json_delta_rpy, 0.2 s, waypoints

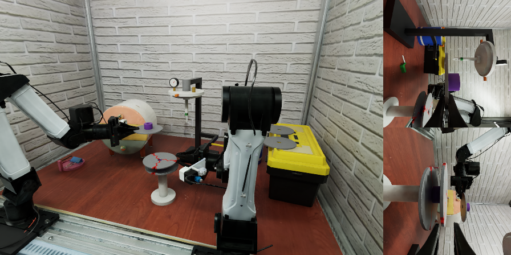R 228 -111 148, 9 99 -5, 0 5 100, 19. L 307 92 202, 44 -90 -1, 1 0 100, 4. Camera -350 -300 462, 92 24 -32, 25 -97 0

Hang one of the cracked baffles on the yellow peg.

{"right": {"position": {"x": 1.8, "y": 8.7, "z": 0.0}, "rotation": {"roll": -0.1, "pitch": -0.5, "yaw": -1.9}, "grip": 0.20}, "left": {"rotation": {"roll": -0.1, "pitch": -0.1, "yaw": 0.0}, "grip": 0.00}}
